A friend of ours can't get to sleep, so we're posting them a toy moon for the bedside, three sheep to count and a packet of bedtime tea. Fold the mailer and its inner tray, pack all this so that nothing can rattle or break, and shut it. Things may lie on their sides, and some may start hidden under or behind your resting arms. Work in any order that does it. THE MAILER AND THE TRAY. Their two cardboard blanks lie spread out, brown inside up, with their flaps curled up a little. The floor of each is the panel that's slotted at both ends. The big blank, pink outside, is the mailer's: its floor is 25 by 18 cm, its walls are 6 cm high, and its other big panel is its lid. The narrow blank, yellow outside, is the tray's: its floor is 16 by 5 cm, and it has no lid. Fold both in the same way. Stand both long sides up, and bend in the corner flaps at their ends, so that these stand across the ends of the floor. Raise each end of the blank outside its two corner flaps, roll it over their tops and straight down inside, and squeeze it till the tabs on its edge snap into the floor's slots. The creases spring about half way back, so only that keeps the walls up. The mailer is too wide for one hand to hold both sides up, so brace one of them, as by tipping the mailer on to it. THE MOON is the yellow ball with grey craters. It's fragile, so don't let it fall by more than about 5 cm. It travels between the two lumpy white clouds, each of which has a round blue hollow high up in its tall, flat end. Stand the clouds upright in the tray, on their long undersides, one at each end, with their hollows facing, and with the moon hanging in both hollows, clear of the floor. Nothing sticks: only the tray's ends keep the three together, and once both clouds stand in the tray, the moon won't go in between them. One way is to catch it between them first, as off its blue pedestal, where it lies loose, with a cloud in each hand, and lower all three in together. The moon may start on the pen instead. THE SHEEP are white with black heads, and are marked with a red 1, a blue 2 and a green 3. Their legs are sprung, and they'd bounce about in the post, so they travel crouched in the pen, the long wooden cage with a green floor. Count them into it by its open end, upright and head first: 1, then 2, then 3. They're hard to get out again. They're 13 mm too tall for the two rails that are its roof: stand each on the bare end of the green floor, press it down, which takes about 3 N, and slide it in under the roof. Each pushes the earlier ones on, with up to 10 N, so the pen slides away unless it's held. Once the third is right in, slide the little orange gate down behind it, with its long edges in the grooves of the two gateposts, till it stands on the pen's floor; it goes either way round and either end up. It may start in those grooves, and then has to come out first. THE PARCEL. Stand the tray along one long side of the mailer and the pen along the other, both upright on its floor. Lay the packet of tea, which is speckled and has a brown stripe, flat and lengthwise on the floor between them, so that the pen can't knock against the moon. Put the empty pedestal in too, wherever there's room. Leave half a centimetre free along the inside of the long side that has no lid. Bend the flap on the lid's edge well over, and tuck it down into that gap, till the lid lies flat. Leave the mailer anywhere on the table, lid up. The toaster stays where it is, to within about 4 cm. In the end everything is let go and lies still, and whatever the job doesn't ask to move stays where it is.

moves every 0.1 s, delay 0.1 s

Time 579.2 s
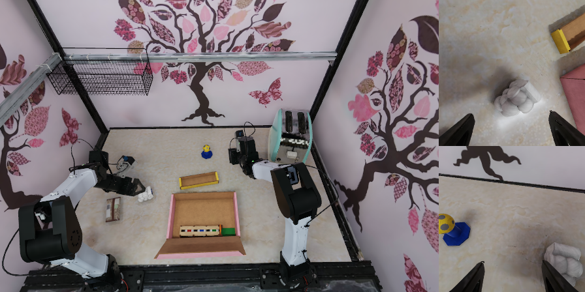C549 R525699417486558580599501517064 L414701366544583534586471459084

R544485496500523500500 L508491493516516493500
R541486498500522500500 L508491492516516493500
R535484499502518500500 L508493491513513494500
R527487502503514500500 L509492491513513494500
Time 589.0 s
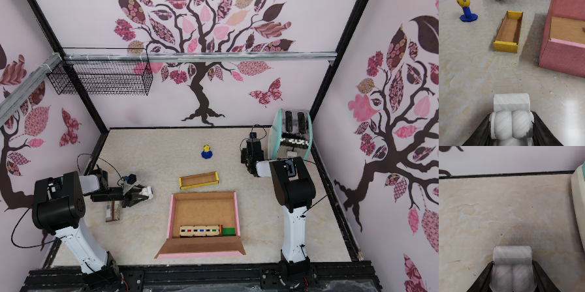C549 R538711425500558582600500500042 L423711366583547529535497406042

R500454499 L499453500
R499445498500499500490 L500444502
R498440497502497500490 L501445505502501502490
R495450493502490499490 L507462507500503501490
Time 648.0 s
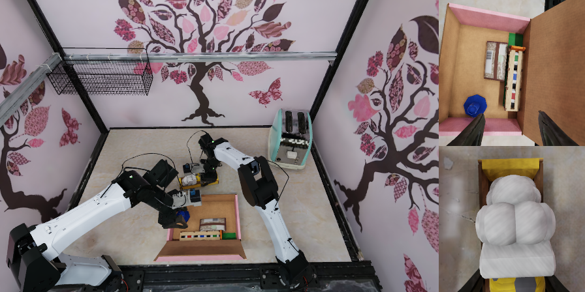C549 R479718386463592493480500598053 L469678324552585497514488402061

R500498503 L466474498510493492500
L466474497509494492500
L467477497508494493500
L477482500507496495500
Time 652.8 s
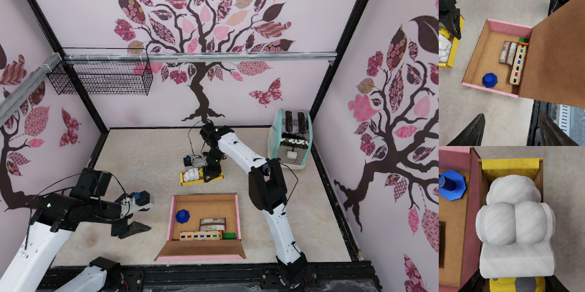C549 R487695373467594491484503599053 L447662317565574518526500404061

R509474472516507507500
R511482472514508506500
R512486471513508505500
R512486470512508505500
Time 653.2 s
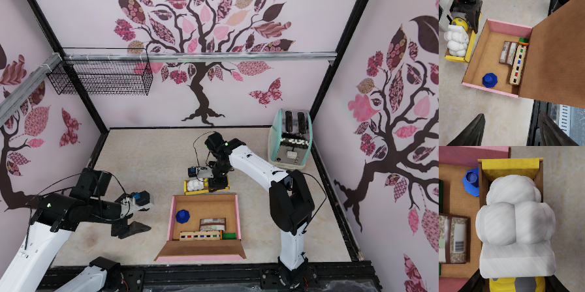C549 R493691359465593503489492599053 L447662317565574518526500404061

R506485483511507505500
R505487487511507505500
R506491488510507504500
R507495487508506503500
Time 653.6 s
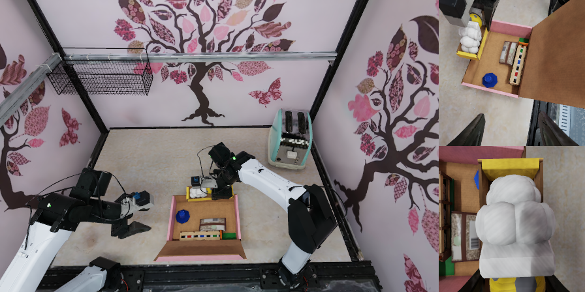C549 R496690352464593511494486599053 L447662317565574518526500404061

R504498492507505503500
R501502499506504504500
R501506499505503504500
R499506500505502503500
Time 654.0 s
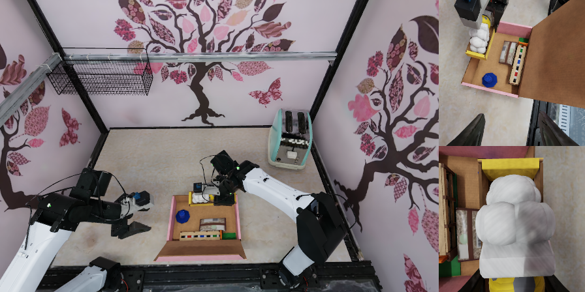C549 R497693350464593513496485599053 L447662317565574518526500404061

R497501502505502504500
R496498504506501504500
R497499504505501504500
R498502502505501504500
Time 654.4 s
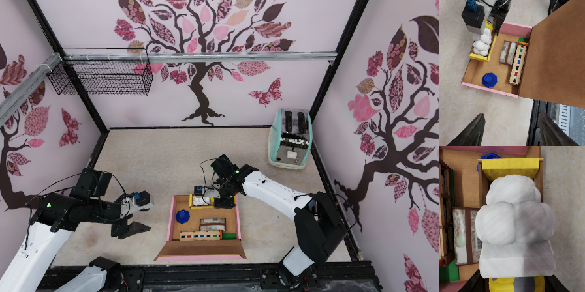C549 R497696350464592514497484599053 L447662317565574518526500404061

R498503502504501503500
R498500502504501503500
R497496503504501503500
R498496502504501503500
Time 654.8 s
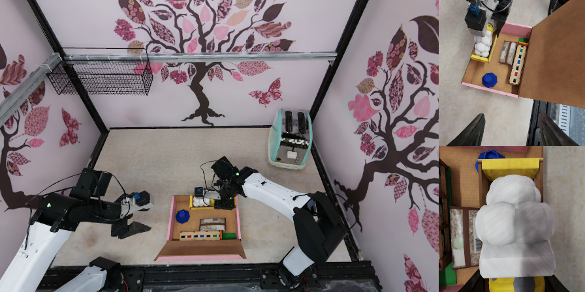C549 R497698350463592515497483599053 L447662317565574518526500404061

R499496501503501503500
R499496501503501503500
R499496501503501503500
R499496501503501503500
R499496501503501502500
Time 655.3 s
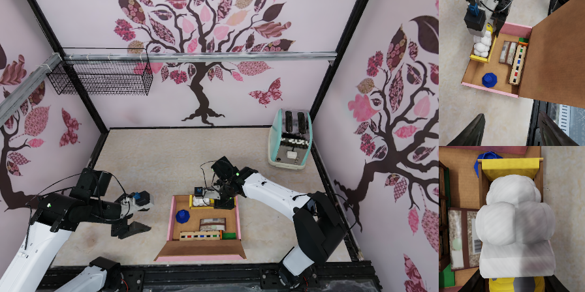C549 R497698350463592515497483598053 L447662317565574518526500404061

R499495501503501502500
R499495501503501502500
R499495501503501502500
R499495501503501502500
R499495501503501502500
R499495501503501502500
R499496500502501502500
R499496501
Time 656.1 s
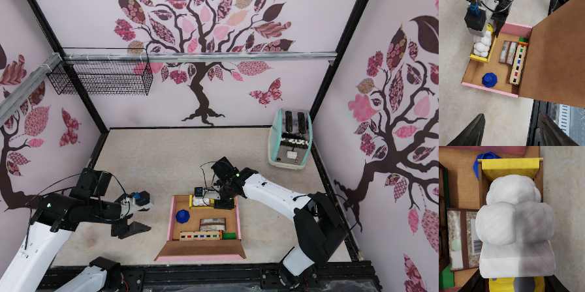C549 R496697350463591516498481598053 L447662317565574518526500404061

R500497500
R500498500
R500498500
R500498500
hold
R500498500
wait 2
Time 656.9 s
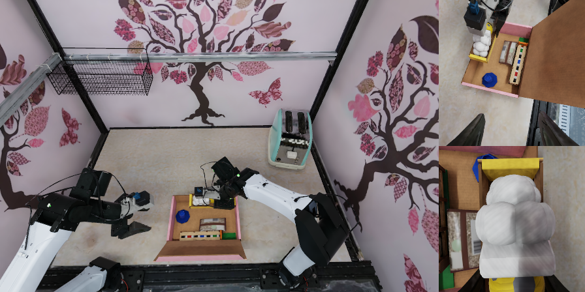C549 R496697350462591517498481598053 L447662317565574518526500404061

hold
hold
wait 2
R500508500
R500517500501500500500
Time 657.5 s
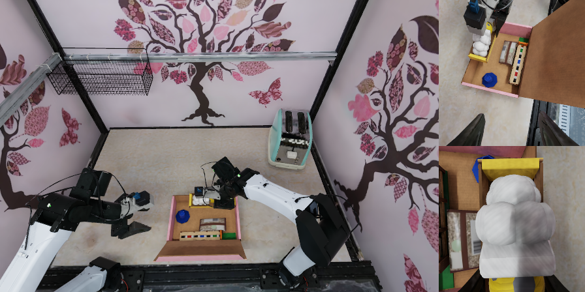C549 R497698350462591517498480598053 L447662317565574518526500404061

R499524499
R498526501
R496525503
R496526505502500501500
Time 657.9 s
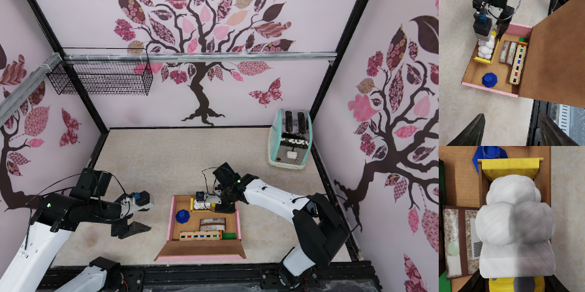C549 R497705349461590518498480598053 L447662317565574518526500404061

R496522504
R496520504
R496518504
R497517503
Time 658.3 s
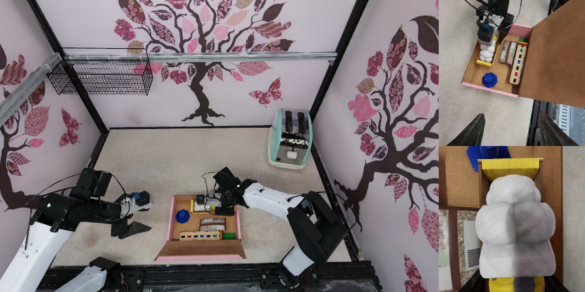C549 R497709349460590520499478598053 L447662317565574518526500404061

R499518501
R499517501
R499515501
R499516501
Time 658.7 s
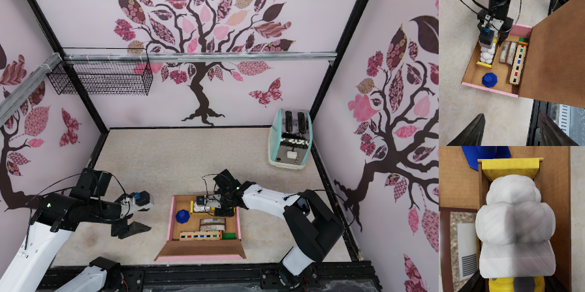C549 R496712349460589520499478597053 L447662317565574518526500404061

R499516501
R499516500
R500514500
R500511500
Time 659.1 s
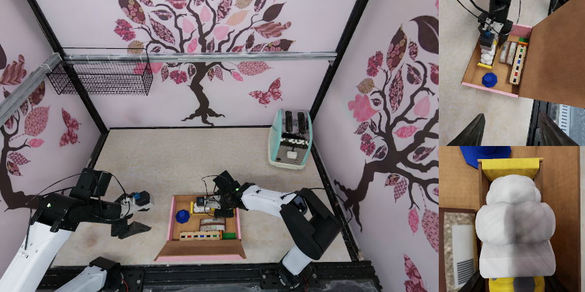C549 R496714350460589520499478597053 L447662317565574518526500404061

R500509500
R501509499
R501510499
R501509499
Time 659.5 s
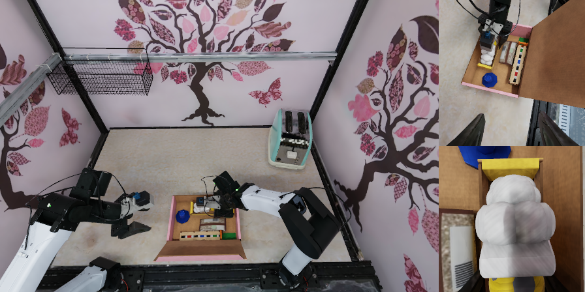C549 R496714350460589520499478597053 L447662317565574518526500404061

R501507499
R501506499
R501506499
R501506499
R501506499
R501506499
R501505499
R500503499
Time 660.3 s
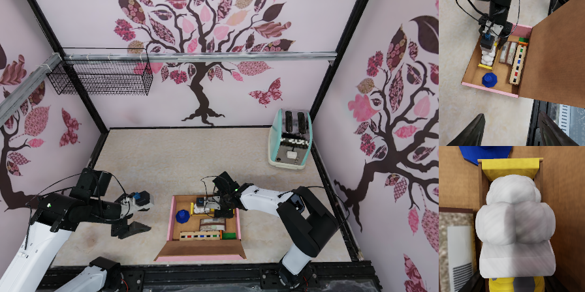C549 R496716350461590519498479598053 L447662317565574518526500404061

hold
hold
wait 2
R500501500500500500514 L502499485499503501460
R501501499500500500509 L503499470498506503460
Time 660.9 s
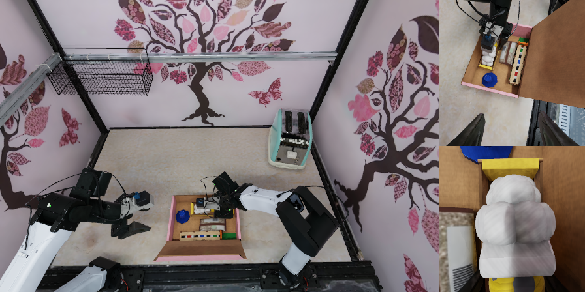C549 R496716350461590519498479598059 L447662316564575516525500403039

R501501499500500500505 L503498457497508504460
R502502498 L501498465497505503472
R502501498 L499499466496503503485
R502501498 L500501464495504504500
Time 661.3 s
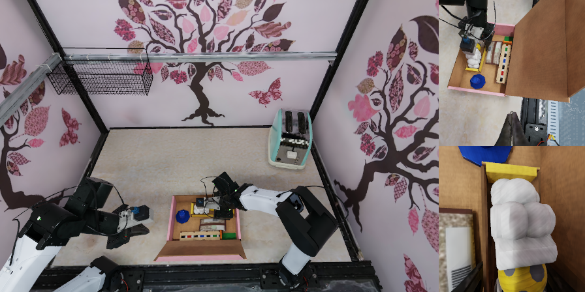C549 R496716350461590519498478598062 L448660306565575512517501402000

R502501498 L502502456494506505500
R501501498 L499502468496502504500
R501498498 L499501472495499504500
R501495498 L501501473495498505500
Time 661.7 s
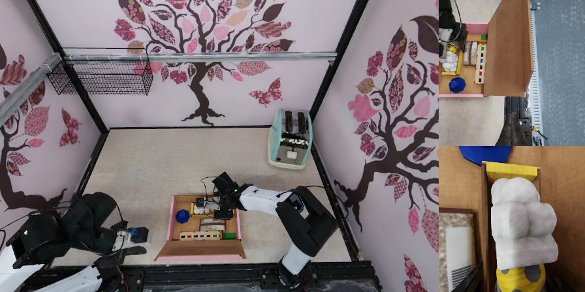C549 R496716350461590519498478598062 L449661292562578501506497400000

R502493498 L504499466496502504500
R502486498 L518497478503497504500
R501478499 L533496493509490503500
R501475499 L537496504511486502500
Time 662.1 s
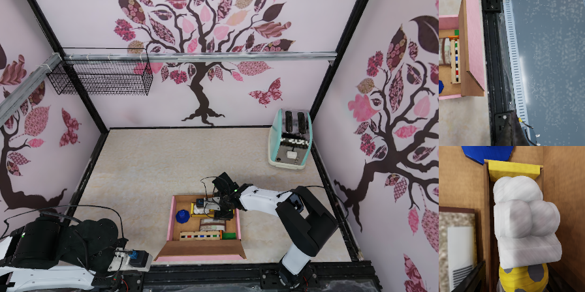C549 R496715349462591518498480598061 L452662278553584492490496401000

R500471500 L545497512513484501500
R500472500 L546495515516486499500
R501473500 L547493512516491499500
R502467499 L549494509517494499500
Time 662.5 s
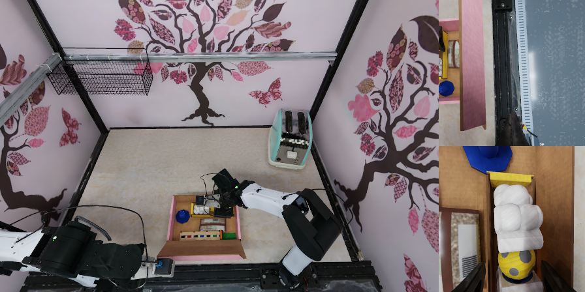C549 R496709349462590518498479598061 L466662281547588509500510400000

R504464499 L546494509517495499500
R505463499 L542494507516496499500
R506469498 L532492507513497498500
R507473497 L525492506511497497500
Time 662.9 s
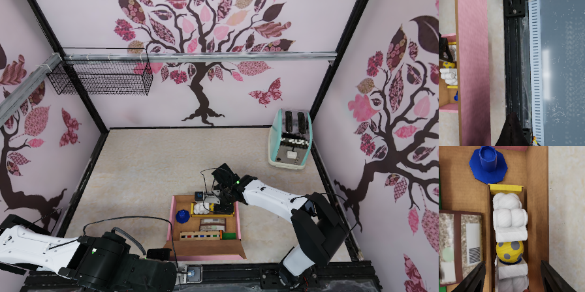C549 R496701349461590519498479598061 L478663282543588522501523403000

R507475497 L518494505509498498500
R506474498 L515496503508499498500
R505475499 L513496503506499498500
R506477499 L512497502506499498500
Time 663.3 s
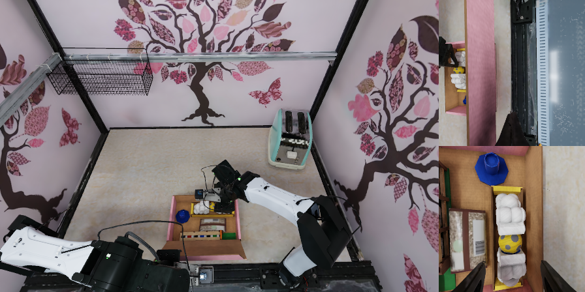C549 R497697348462591518498480598061 L481662282542587526502528404000

R506479500 L511496502505499498500
R505479500 L511497501505499499500
R504479501 L511497501505500499500
R504479500 L509498501505500499500
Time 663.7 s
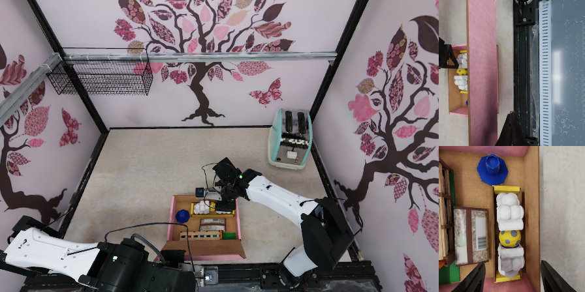C549 R498694348463591518498480598061 L484662283541587529503530405000

R504482500 L506498501505500499500
R503485500 L504498501504500499500
R502486501 L504497501504500498500
R502486502 L503498501503500499500
